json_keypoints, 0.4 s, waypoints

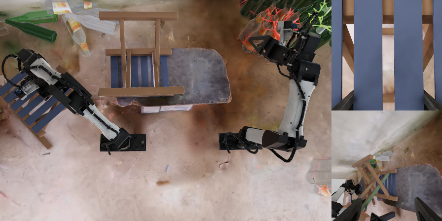R 333 -229 371, 63 57 -52, 3 -69 -72, 77. L 232 660 26, -32 31 -90, 72 69 -2, 82. Camera -112 204 1290, 20 -9 -98, -2 -100 9
{"right": {"points": [258.0, -298.2, 433.9, 331.9, -195.8, 405.8, 334.8, -262.6, 336.1]}, "left": {"points": [270.8, 623.5, 133.6, 268.5, 695.4, 24.9, 195.3, 625.0, 27.4]}}

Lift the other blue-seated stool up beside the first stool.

{"right": {"points": [257.2, -296.6, 433.4, 331.1, -194.1, 406.8, 334.1, -259.1, 336.6]}, "left": {"points": [268.2, 616.4, 186.0, 253.0, 674.2, 77.6, 207.8, 633.4, 79.3]}}
